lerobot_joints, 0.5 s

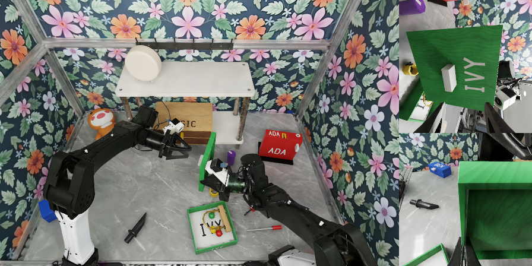R joints 23 69 32 9 -47 -21, 251 -67 173, 26 90 -34, 96 -29 -2, 3. L joints -21 112 89 -36 74 -29, 344 -4 220, -22 -94 -26, -11 -24 97, 49. Camera -130 -44 883, 64 -1 -76, 0 -100 1
{"right_j1.pos": 23.1, "right_j2.pos": 69.3, "right_j3.pos": 31.5, "right_j4.pos": 9.3, "right_j5.pos": -47.0, "right_j6.pos": -20.6, "right_grip.pos": 3, "left_j1.pos": -21.0, "left_j2.pos": 111.8, "left_j3.pos": 88.9, "left_j4.pos": -35.8, "left_j5.pos": 73.5, "left_j6.pos": -28.8, "left_grip.pos": 52}

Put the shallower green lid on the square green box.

{"right_j1.pos": 23.9, "right_j2.pos": 68.7, "right_j3.pos": 31.9, "right_j4.pos": 15.2, "right_j5.pos": -48.9, "right_j6.pos": -19.9, "right_grip.pos": 0, "left_j1.pos": -21.0, "left_j2.pos": 111.8, "left_j3.pos": 88.9, "left_j4.pos": -35.8, "left_j5.pos": 73.5, "left_j6.pos": -28.8, "left_grip.pos": 52}
